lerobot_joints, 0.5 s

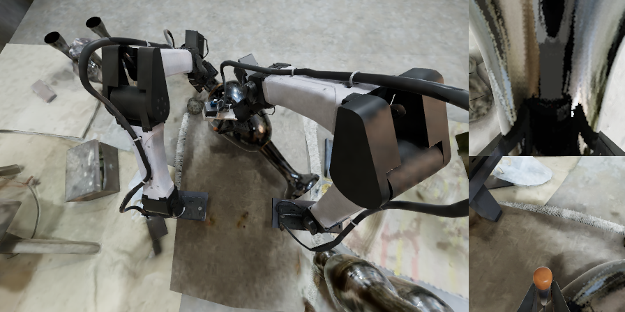R joints 32 111 75 -42 -46 -72, 263 85 239, -26 69 -67, 94 34 -2, 11. L joints -4 136 95 -22 1 -50, 546 188 132, 47 -3 -88, 63 -69 36, 70. Camera 50 1 709, 25 6 -97, 8 -100 -4
{"right_j1.pos": 32.3, "right_j2.pos": 111.2, "right_j3.pos": 75.0, "right_j4.pos": -42.0, "right_j5.pos": -45.8, "right_j6.pos": -71.8, "right_grip.pos": 12, "left_j1.pos": -4.0, "left_j2.pos": 135.5, "left_j3.pos": 95.2, "left_j4.pos": -22.1, "left_j5.pos": 0.7, "left_j6.pos": -49.8, "left_grip.pos": 77}

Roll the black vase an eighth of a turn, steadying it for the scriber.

{"right_j1.pos": 21.9, "right_j2.pos": 110.8, "right_j3.pos": 85.0, "right_j4.pos": -42.2, "right_j5.pos": -58.6, "right_j6.pos": -65.2, "right_grip.pos": 0, "left_j1.pos": -4.0, "left_j2.pos": 135.5, "left_j3.pos": 95.2, "left_j4.pos": -22.1, "left_j5.pos": 0.7, "left_j6.pos": -49.8, "left_grip.pos": 55}
